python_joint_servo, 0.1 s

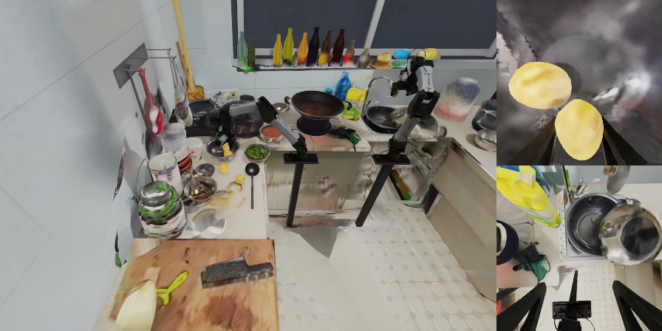R joints -14 77 98 -85 -6 -12, 268 -328 310, 45 -1 -89, -2 -100 0, 92. L joints 78 139 120 -71 -8 -75, 75 745 36, -13 3 -99, 46 89 -3, 55. Camera -1185 580 1019, 74 2 -67, 2 -100 -1
right.servo_j([-0.244, 1.336, 1.709, -1.483, -0.102, -0.204])
right.gripper.move(0.092)
left.servo_j([1.362, 2.421, 2.101, -1.246, -0.138, -1.305])
left.gripper.move(0.055)

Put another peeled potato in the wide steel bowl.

left.servo_j([1.362, 2.407, 2.092, -1.241, -0.131, -1.304])
left.gripper.move(0.015)
